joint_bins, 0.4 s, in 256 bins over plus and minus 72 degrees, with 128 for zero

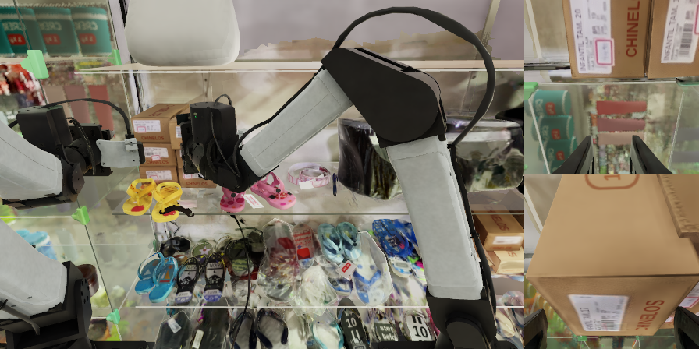R joints 59 114 70 45 33 90, 369 164 156, 90 44 1, 1 0 -100, 81. L joints 19 61 21 40 19 90, 349 335 156, 100 0 -1, -1 1 -100, 25. Camera -250 -3 336, 91 1 -41, 0 -100 -1

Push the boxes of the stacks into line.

130 129 125 131 131 128 212 128 128 128 128 128 128 62
